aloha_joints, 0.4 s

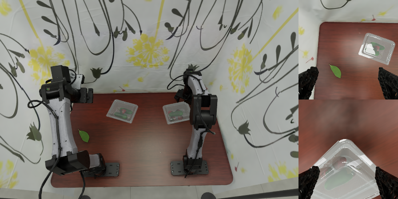R joints -3 114 92 -71 0 30, 362 -256 83, -5 0 -100, -55 -84 3, 90. L joints 13 76 99 -83 5 11, 276 292 314, 49 3 -87, 1 -100 -3, 94. Camera -176 -32 969, 55 0 -84, -2 -100 -1
[0.223, 1.333, 1.722, -1.448, 0.088, 0.199, 1.00, -0.044, 1.986, 1.599, -1.231, 0.004, 0.527, 0.95]

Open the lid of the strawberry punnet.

[0.292, 1.343, 1.631, -1.416, 0.213, 0.193, 0.76, 0.048, 1.859, 1.398, -1.117, 0.001, 0.607, 0.95]
